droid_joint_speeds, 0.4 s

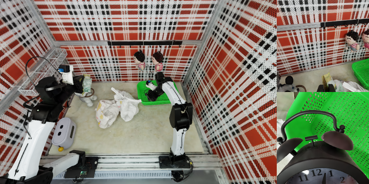R joints 11 116 109 -67 -12 -27, 439 -190 157, 23 26 -94, 63 -77 -6, 87. L joints -9 62 84 -29 5 1, 337 242 464, 96 -23 -14, -23 -97 0, 10. Camera -125 -64 887, 64 -1 -77, -1 -100 0

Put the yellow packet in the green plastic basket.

[0.02, 0.48, 0.52, -0.01, 0.03, 0.08, 0.37, -0.29, 0.03, -0.09, 0.04, 0.04, 0.02, 1.00]
